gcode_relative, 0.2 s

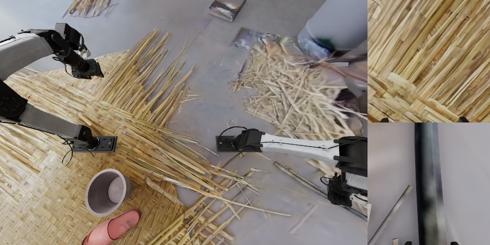R -264 -843 19, -49 -38 -79, -80 56 23, 32. L 328 363 222, 24 6 -97, 20 -98 -1, 59. Camera -128 -91 746, 36 0 -93, 0 -100 0

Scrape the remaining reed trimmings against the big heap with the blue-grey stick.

T1 G91 G1 X21.0 Y-6.5 Z-0.6 A0.0 B0.2 C0.2 S0.0
T2 G91 G1 X0.0 Y0.0 Z0.0 A0.0 B0.0 C0.0 S59.7
